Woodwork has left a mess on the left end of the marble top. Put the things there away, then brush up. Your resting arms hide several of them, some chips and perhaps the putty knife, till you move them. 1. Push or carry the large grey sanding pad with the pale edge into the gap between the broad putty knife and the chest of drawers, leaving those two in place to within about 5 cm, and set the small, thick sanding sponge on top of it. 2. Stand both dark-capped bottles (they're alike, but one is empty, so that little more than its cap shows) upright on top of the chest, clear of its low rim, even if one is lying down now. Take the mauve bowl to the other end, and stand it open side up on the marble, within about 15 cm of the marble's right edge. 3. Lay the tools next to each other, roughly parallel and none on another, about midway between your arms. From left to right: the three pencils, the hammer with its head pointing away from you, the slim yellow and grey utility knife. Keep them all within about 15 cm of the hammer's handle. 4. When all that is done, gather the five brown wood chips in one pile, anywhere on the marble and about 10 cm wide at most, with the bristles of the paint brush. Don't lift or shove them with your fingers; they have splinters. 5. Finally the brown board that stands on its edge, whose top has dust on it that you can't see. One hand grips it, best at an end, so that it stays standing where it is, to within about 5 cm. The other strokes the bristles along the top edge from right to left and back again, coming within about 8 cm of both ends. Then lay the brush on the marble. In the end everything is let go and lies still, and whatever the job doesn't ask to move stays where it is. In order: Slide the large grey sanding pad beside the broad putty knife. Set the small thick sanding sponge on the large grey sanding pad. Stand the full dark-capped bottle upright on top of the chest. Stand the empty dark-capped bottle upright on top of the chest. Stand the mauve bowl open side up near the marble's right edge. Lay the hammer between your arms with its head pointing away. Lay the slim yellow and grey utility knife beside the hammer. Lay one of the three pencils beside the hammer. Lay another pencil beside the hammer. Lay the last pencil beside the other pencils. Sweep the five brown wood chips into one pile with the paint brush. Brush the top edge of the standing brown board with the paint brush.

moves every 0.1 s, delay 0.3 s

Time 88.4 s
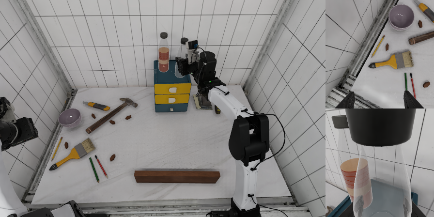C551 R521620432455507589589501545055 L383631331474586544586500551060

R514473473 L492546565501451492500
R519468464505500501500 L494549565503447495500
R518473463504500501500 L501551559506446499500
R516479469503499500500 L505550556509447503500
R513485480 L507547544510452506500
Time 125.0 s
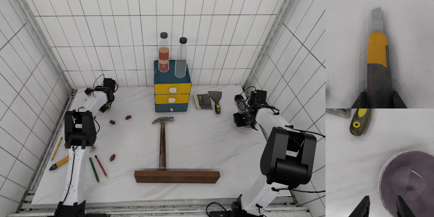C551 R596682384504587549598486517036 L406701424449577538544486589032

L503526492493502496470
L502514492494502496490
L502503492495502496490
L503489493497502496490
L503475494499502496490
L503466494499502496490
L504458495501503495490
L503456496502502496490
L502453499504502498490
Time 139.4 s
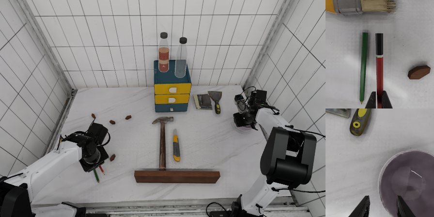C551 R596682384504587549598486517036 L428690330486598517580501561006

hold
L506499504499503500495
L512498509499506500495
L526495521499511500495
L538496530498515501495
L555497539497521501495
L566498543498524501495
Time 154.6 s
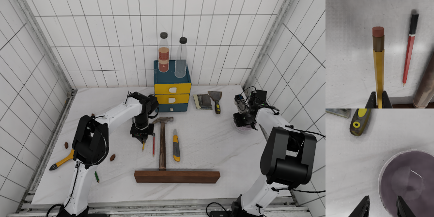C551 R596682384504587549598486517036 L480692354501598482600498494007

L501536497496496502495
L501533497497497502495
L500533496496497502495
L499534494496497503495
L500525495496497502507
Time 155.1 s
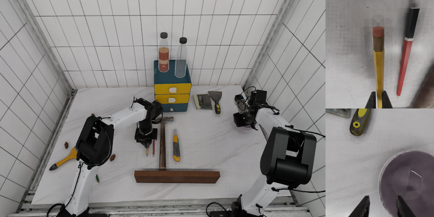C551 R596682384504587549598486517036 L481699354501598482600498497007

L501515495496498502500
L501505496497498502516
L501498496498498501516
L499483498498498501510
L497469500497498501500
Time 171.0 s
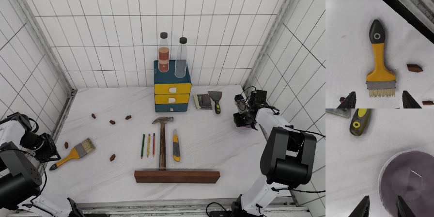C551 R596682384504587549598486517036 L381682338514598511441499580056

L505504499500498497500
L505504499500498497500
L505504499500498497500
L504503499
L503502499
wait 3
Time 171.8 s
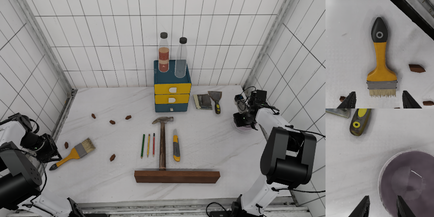C551 R596682384504587549598486517036 L382683338516598512439500580056

hold
L502508501
L505515503499499499500
L507527505499498499500
L507536509499497499500
L506540510
L503539510
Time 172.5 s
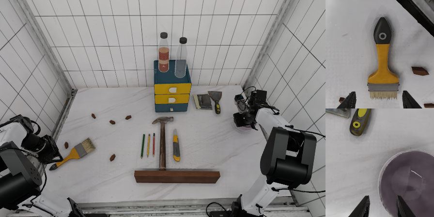C551 R596682384504587549598486517036 L384688337517598511438501578056

L500530510
L499522509
L499517508
L500517505
L502517503
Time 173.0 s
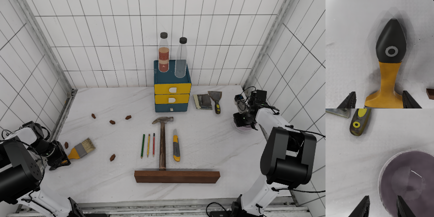C551 R596682384504587549598486517036 L385699339517598511436503577056

L503517502
L503513502499500500460
L503512502499500500460
L504511500498501499462
L504511498497501499477
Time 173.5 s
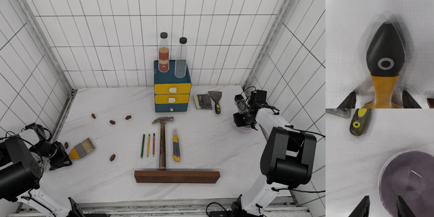C551 R596682384504587549598486517036 L385702340516598513435500576039

L504511498497501499478
L504511498497501499478
L503501499
L502491500498501500490
L503476500497502502490
L504461501496504504490
L517447504492512510490
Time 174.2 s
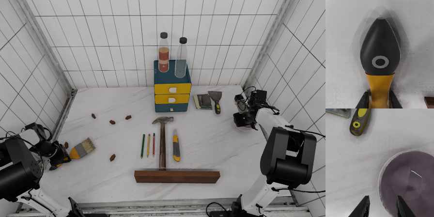C551 R596682384504587549598486517036 L385702341516598514435500576023

L531441504488519515490
L546447500484527521490
L551454493481530526490
L548461487483532532490
L542463486486532536490
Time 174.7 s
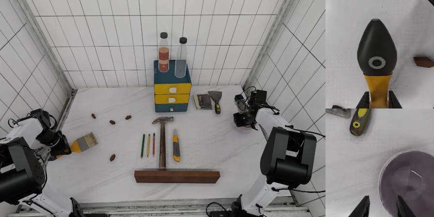C551 R596682384504587549598486517036 L395685347506600506452497588023

L536467488493532538490
L532468492498532538490
L527472496502529535490
L523473500506527532490
L513486503506519525490
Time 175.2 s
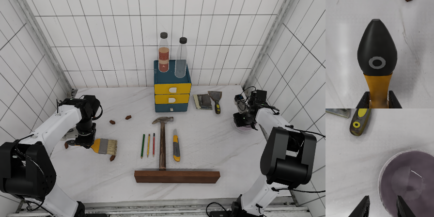C551 R596682384504587549598486517036 L420675345469595498500502600023

L506500504506513519490
L497508503504506514490
L493511504502503510490
L494505506503502507490
L496502507502502506490
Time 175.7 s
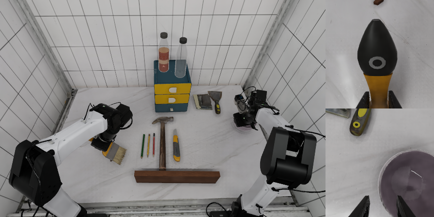C551 R596682384504587549598486517036 L430674343448584514527501596023

L496501505501502506490
L496499504501502506490
L496499503500502506490
L496499503500502506490
L496499503500502506490
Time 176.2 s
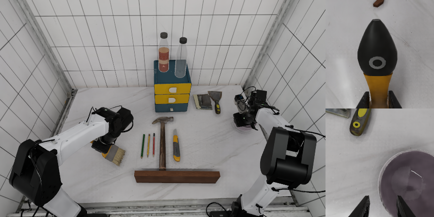C551 R596682384504587549598486517036 L430675344447583516527499596023

L496499503500502506490
L496500503500502506490
L496500502500502506490
L496500502499501506490
L496499502499501506490
L496499502499502505490
L496499502499502505490
L496498502500502505490
L496498502500502505490
L496498502500502505490
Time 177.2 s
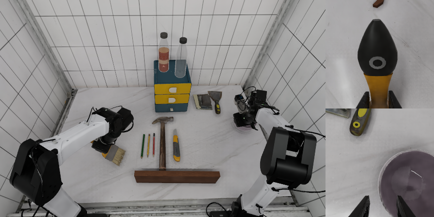C551 R596682384504587549598486517036 L430675344447583516527499596023

L496498502500502505490
L496498502500502505490
L497499502499502505490
L498499501499502504490
L499500500499501503490
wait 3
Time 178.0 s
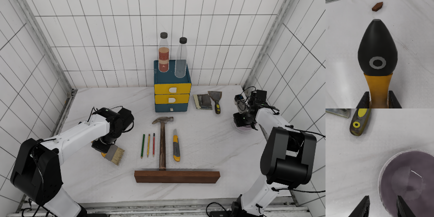C551 R596682384504587549598486517036 L429675345444581517527499596023

L500506502
L500512504500500503490
L500521504501499504490
L499528504502498505490
L500525504503498504490
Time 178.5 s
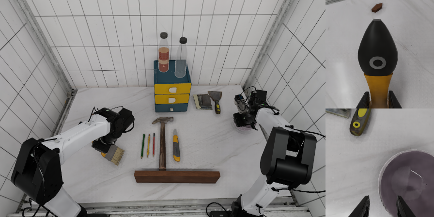C551 R596682384504587549598486517036 L429676345443580516528500596023

L500519505504498503490
L502514504504498500490
L503513504503498499490
L496510505502498498490
L489507507503498497490
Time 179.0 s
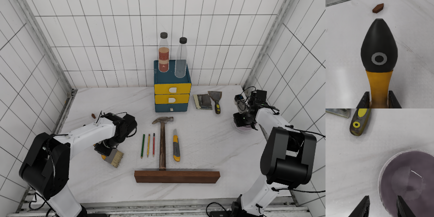C551 R596682384504587549598486517036 L427681345437576517528501596022

L474506511503498498490
L462503515503499500490
L452498517503500501490
L448495519503502503490
L446493520503504505490
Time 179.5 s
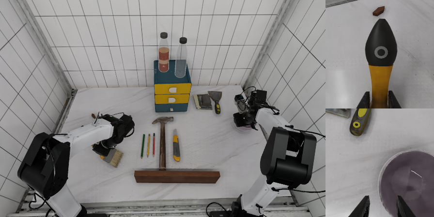C551 R596682384504587549598486517036 L421684347436576516524500597022

L447491522503505505490
L447490523503505506490
L447489524504505506490
L448492524503505505490
L448496525503506504490
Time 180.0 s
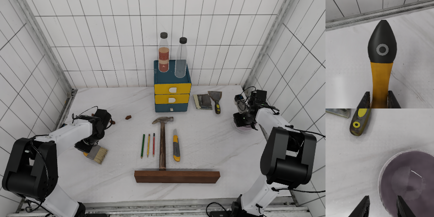C551 R596682384504587549598486517036 L397684352433573514521501598021

L447492528504506504490
L447490532505506505490
L453491532505506504490
L457490532506506503490
L468491529506506503490
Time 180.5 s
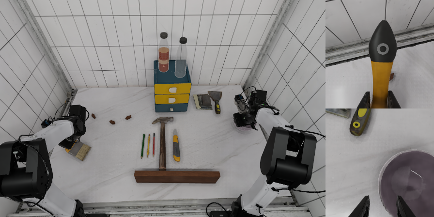C551 R596682384504587549598486517036 L377684355430570513521503598021

L476491525506505502490
L487491522506505501490
L492491519506504501490
L496482515507503500490
L500473512507502500490
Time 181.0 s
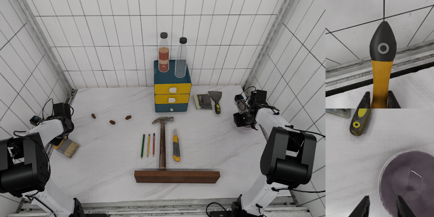C551 R596682384504587549598486517036 L366683359428568515524505597021

L505456515507505499490
L511441519507507498490
L519452547510522493490
L529473574511536488490
L539492589511548487490
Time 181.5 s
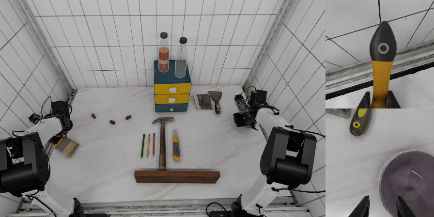C551 R596682384504587549598486517036 L366675362429569517528504596021

L545499599512556488490
L551492601517561493490
L554478601522563496490
L557464594528563501490
L558454589533563505490
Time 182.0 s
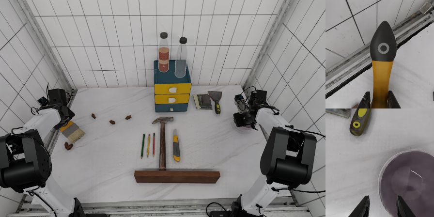C551 R596682384504587549598486517036 L376678385456577546567494574021

L559449577536562509490
L559447568538561511490
L556447554538556512490
L553446543539551512490
L544459530534541510490
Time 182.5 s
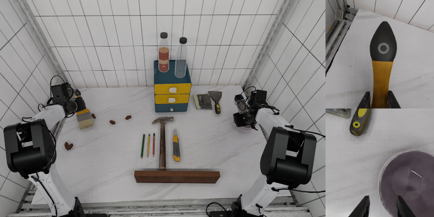C551 R596682384504587549598486517036 L393676410500564577598483514021

L535472523530533508490
L524480517525523506490
L516484513520516504490
L512481509517511503490
L510479508515509502490
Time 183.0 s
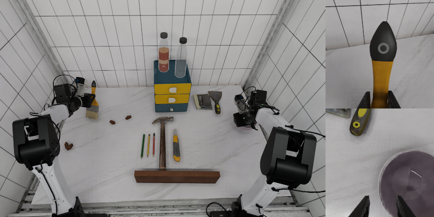C551 R596682384504587549598486517036 L405674419530546583595492470021

L508479507513508502490
L508480507512508501490
L508481506511507501490
L508481506511507501490
L507481506511507501490
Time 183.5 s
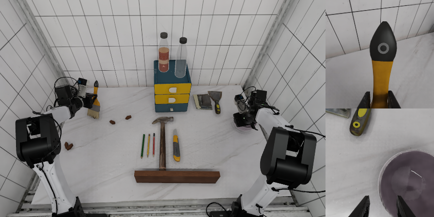C551 R596682384504587549598486517036 L406674420533543584594496466021

L507481506511507501490
L507481506511507501490
L508481506511507501490
L507481506511506501490
L507481506511506500490
L507481506511506500490
L507481506511506500490
L508482506510506500490
L508482505510506500490
L507482505510506500490
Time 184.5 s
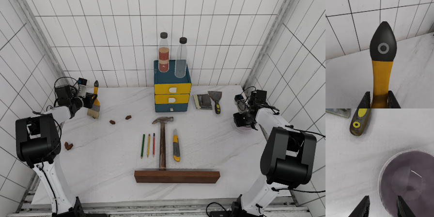C551 R596682384504587549598486517036 L406674420533542584594496465021

L507483505510506500490
L507482505510506500490
L508482505510506500490
L507482505510506500490
L507483505510506500490
L507482505510506500490
L507482505510506500490
L507482505510506500490
L511479510514508499490
L514476514519509498490
L513479521522507497490
L511484527523503496490
L509494523520502496490
L508499518518501496490
L504497511514501498490
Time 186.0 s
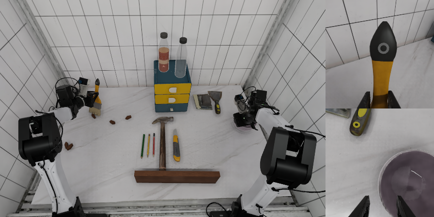C551 R596682384504587549598486517036 L408674425536533587592499462021

L503502506510501499490
L503504503506502500490
L503505502505502500490
L498502494503501500490
L493499486
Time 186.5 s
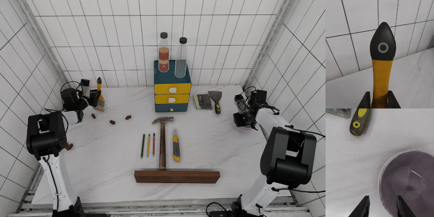C551 R596682384504587549598486517036 L409675429537520591593501462021

L487499470
L483501456500501501490
L477502446
L476502444501502502490
L478502444501503502490
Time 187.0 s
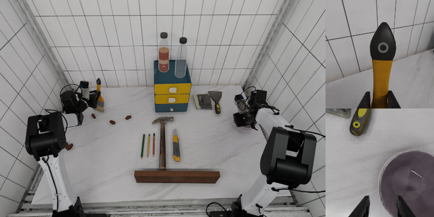C551 R596682384504587549598486517036 L408674423536517592593502463021

L480502443502504502490
L481502443501505502490
L482503443501505502490
L482503442501505502490
L484504442501505502490
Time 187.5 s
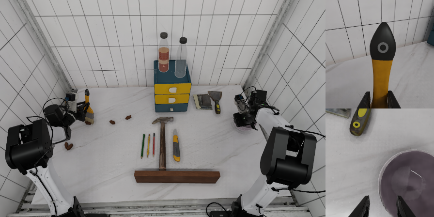C551 R596682384504587549598486517036 L396674399534517592594502465021

L486504446501505502490
L489504450500506502490
L494504461500506502490
L499504470500506501490
L503504481499505501490
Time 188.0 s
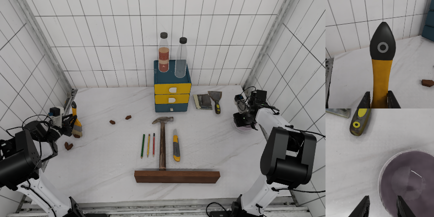C551 R596682384504587549598486517036 L388674381534516593594504465021

L505504487499504500490
L505496493498503499490
L505489497498502498490
L509469505498503498490
L513449514499504499490
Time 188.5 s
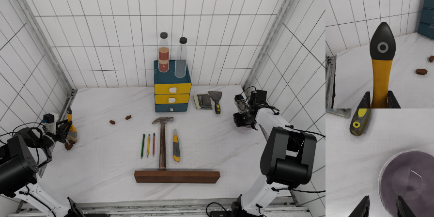C551 R596682384504587549598486517036 L386674375536516592593506463021

L530446539501510502490
L548452560502517504490
L565472567500520503490
L571491565496519502490
L574501555495517502490
